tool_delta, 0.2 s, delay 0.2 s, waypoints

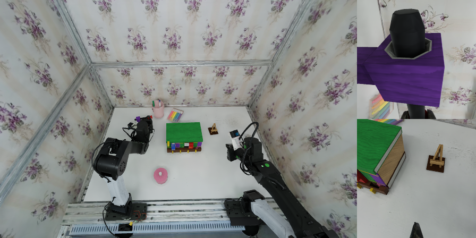R 270 708 398, -29 60 75, 93 0 36, 0. L -193 734 618, -2 17 99, 0 -99 17, 19. Camera 884, 0 77 64, 100 0 0

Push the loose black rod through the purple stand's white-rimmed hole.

R499500499499500500500 L518501494497497501481
